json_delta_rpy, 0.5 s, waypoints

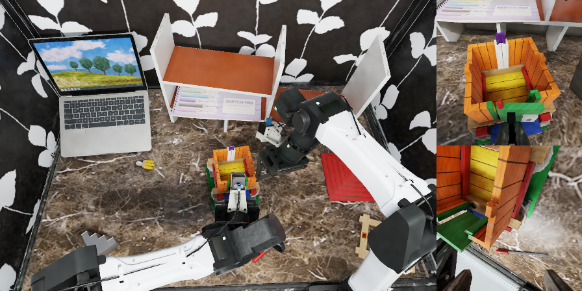R 293 -109 176, -16 34 -93, 33 -87 -38, 72. L 253 -18 154, 87 -8 -49, -8 -100 1, 8. Camera 22 40 818, 49 -2 -87, -3 -100 1

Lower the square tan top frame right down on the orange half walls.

{"right": {"position": {"x": 0.0, "y": 0.0, "z": -0.2}, "grip": 0.76}, "left": {"position": {"x": -1.4, "y": 0.7, "z": -1.2}, "rotation": {"roll": 0.6, "pitch": 0.0, "yaw": 0.2}, "grip": 0.00}}
